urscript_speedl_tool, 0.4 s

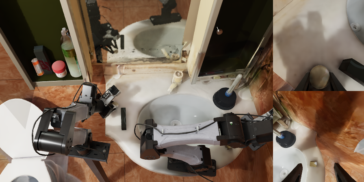R 419 800 309, 62 67 40, 54 0 -84, 58. L -109 1031 518, 57 71 41, 60 -3 -80, 35. Camera 1051, 0 87 50, 100 0 0

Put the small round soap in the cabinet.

speedl(in_tool([0.000, 0.000, 0.000, 0.00, 0.00, 0.00]), a=5) # right
rq_move(94) # right
speedl(in_tool([0.070, -0.023, -0.173, 0.18, 0.04, -0.17]), a=5) # left
rq_move(171) # left
